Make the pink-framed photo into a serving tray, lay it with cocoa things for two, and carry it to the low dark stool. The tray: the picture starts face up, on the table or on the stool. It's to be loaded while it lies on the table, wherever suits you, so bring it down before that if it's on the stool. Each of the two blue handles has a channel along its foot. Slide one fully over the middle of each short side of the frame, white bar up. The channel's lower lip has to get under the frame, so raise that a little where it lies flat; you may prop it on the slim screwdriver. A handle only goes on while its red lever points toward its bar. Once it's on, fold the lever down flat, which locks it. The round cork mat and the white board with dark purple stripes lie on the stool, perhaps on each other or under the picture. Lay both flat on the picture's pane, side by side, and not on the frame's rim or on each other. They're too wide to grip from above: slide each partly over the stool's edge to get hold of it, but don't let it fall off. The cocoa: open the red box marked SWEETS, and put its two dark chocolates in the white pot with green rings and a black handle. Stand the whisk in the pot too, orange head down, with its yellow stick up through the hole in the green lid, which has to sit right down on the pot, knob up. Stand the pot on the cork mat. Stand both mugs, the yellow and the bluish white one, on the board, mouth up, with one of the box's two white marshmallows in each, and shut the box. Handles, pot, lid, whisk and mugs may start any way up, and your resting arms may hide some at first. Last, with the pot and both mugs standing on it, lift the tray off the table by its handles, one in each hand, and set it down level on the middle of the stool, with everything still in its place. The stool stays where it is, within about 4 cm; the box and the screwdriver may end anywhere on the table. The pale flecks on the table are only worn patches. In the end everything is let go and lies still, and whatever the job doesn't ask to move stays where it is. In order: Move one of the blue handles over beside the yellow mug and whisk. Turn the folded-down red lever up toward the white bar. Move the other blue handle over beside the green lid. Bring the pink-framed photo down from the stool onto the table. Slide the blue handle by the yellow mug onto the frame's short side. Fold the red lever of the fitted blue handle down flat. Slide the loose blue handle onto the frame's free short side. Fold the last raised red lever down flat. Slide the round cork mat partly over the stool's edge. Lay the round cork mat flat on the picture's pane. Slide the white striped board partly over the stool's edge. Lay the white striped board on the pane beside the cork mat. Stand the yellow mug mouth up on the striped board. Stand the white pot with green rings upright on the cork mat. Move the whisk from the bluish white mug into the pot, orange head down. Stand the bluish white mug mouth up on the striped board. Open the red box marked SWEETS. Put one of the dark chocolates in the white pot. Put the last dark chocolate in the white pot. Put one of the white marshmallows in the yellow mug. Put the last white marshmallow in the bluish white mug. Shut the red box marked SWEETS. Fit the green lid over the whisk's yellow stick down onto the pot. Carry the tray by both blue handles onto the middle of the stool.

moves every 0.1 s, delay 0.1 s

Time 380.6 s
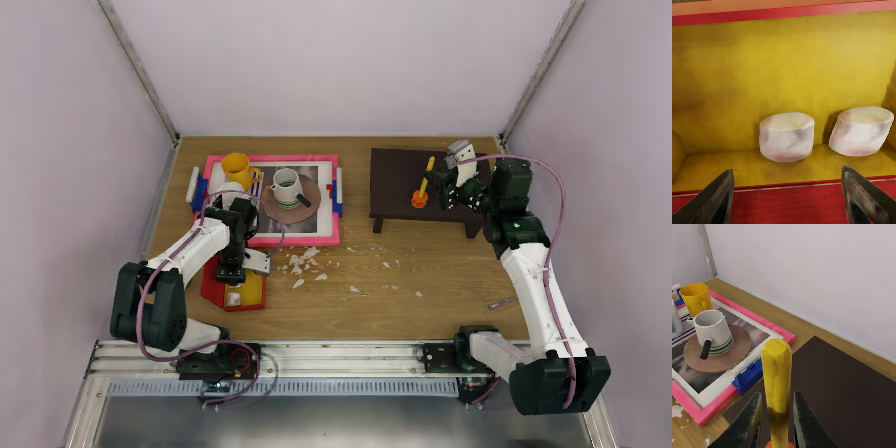C560 R553661372435524572575504566010 L436731341480598494503494400048

L497523505
L497520505500498500500
L497519504
L497515503
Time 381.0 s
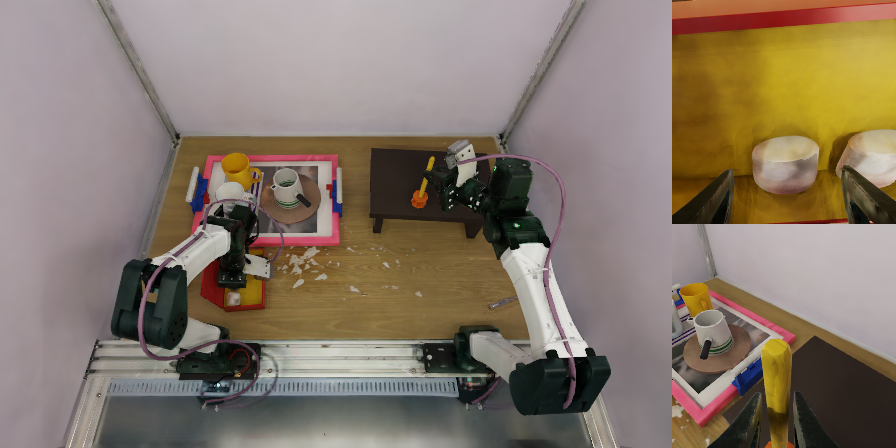C560 R553661372435524572575504566010 L435738340480598495503495400048

L496512501
L497508502
L497506502
L497505502
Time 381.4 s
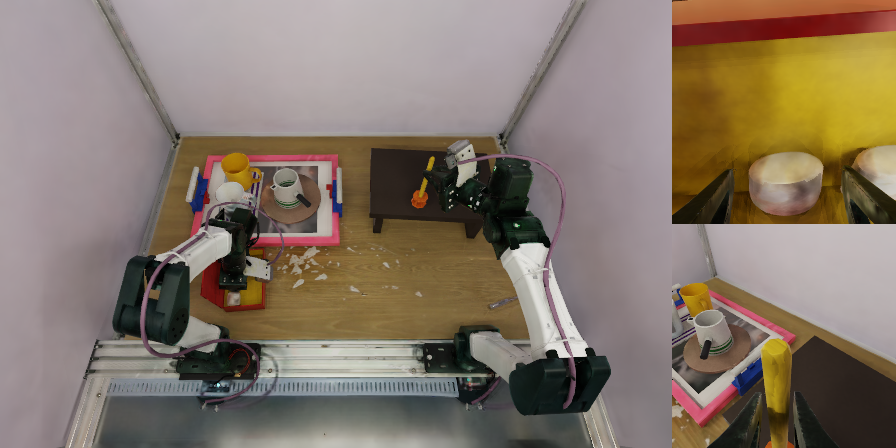C560 R553661372435524572575504566010 L435740340480598495504495400048

L497504502
L497504501498499500495
L497504501498499500495
L498504501498499500494
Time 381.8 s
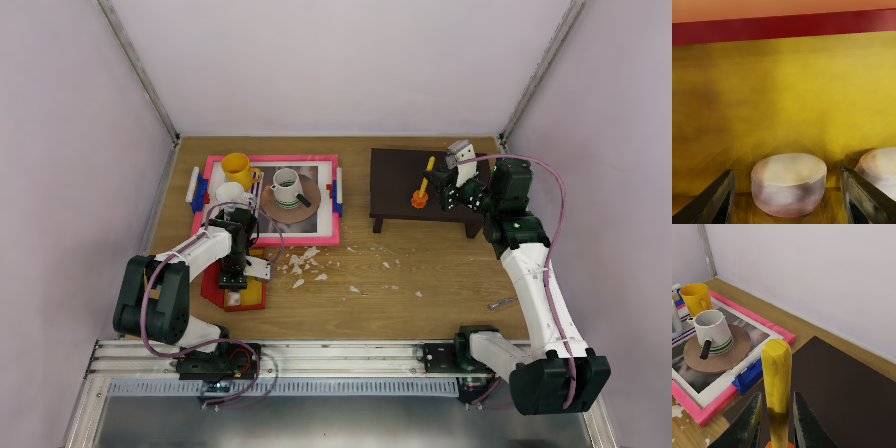C560 R553661372435524572575504566010 L435740340480598495504495400046

L499502502500500500494
L501500502500500500494
L501500501500500500494
L501500500500500500494
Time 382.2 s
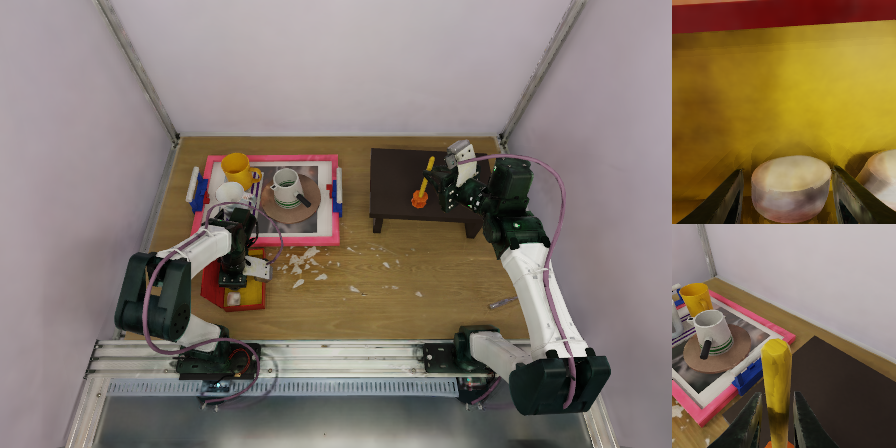C560 R553661372435524572575504566010 L434741341480598494504495400038

L501500499499500500494
L500500498499500500494
L500499498499500500494
L500499498499500500494
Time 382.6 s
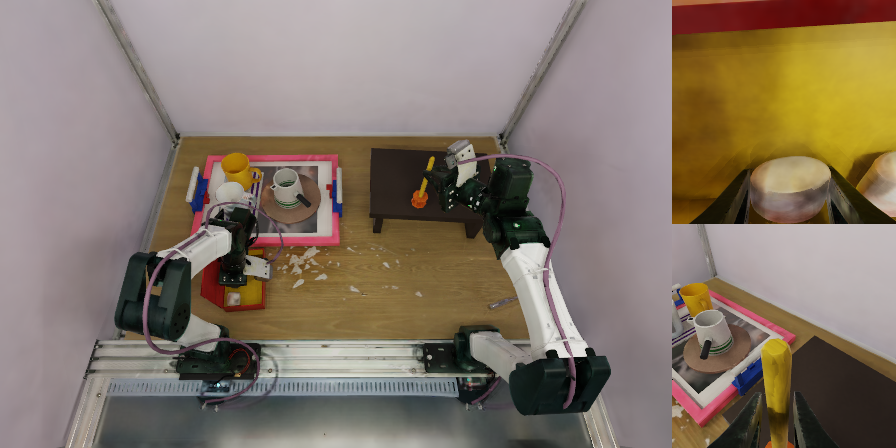C560 R553661372435524572575504566010 L434741341480598495504496400030

L500499497499500500494
L500499497499500500494
L500499498499500500495
L500499498499500500507
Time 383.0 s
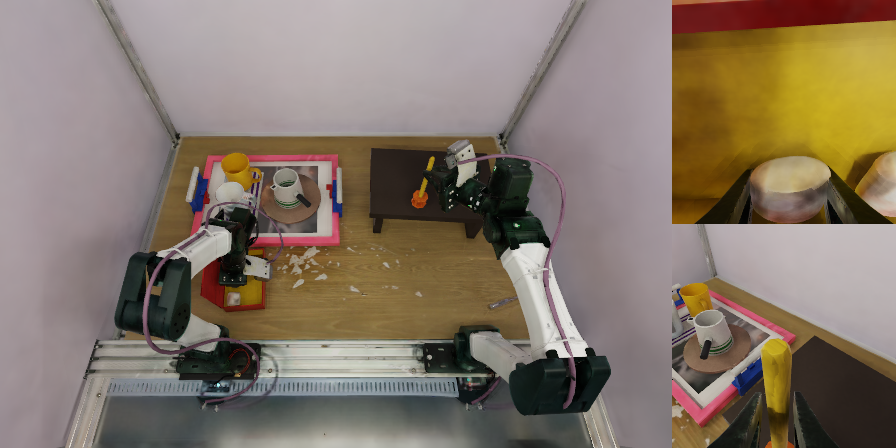C560 R553661372435524572575504566010 L434741341480598495504496400028

hold
hold
hold
L501500503
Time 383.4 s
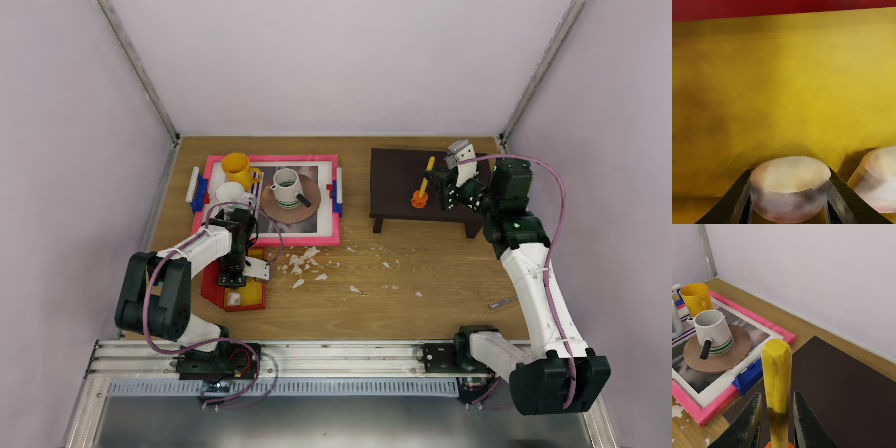C560 R553661372435524572575504566010 L434741340479598493504494400028

L501500503
L501500503
L501500503
L501500503
L501500503
L501500503
L501500503
L501500502
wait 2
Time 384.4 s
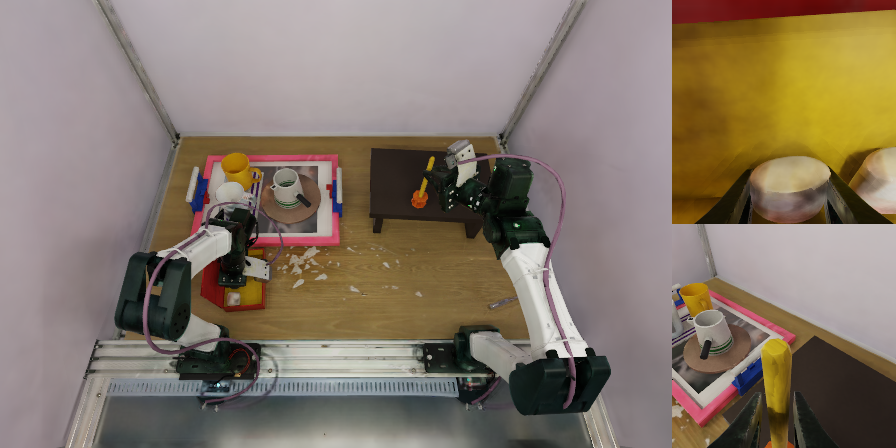C560 R553661372435524572575504566010 L434741340479598493504494400028

L500497499499499500500
L500495497
L500489497
L501483496
L501477497
L502473497
L502472497
L502473496498498500500
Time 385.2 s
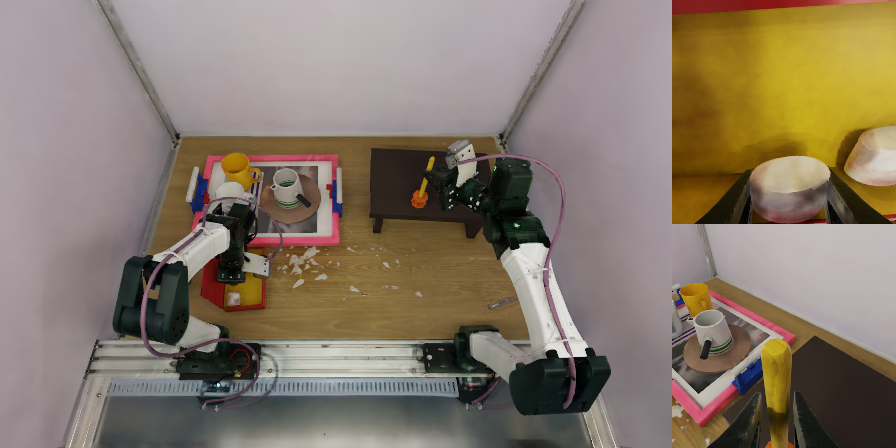C560 R553661372435524572575504566010 L434735342480598495505495400028

L503473497498497499500
L504474498499496499500
L506472505502492497500
L507471511505489495500
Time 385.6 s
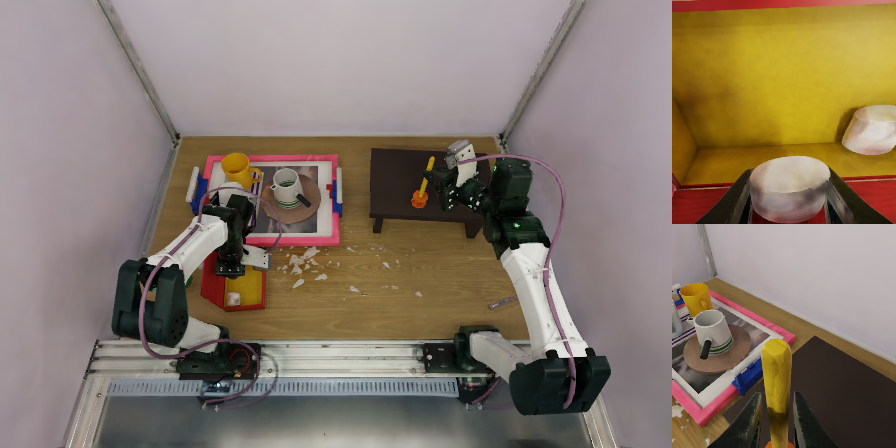C560 R553661372435524572575504566010 L435730344481598495507496400028

L509468522509484492500
L509467531512479490500
L508463541515474487500
L507461549516470485500
